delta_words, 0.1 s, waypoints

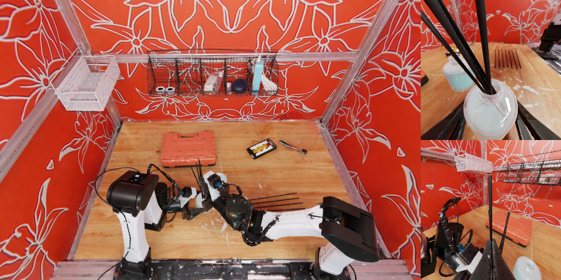R -34 663 378, -63 3 78, 78 -2 63, 2. L -35 834 380, 96 17 22, 22 0 -98, 67. Camera 877, 0 76 65, 100 0 0

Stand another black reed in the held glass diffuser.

R left 2 down 7 near 4 tipaway 0 close 2 L right 0 tipaway 0 close 8
